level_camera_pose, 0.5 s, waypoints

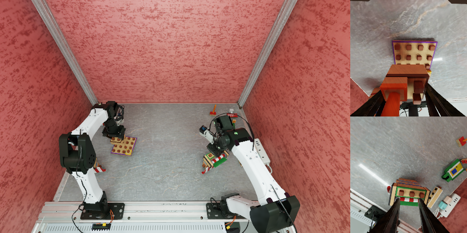R 200 701 372, -10 94 32, 71 -16 69, 37. L -331 790 479, 0 100 -3, 99 0 -13, 63. Camera 893, 1 77 63, 100 -1 0
R550675343490594532571484569037 L417697370500600497599500487063

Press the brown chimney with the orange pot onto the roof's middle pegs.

L420701371500600499599500487050
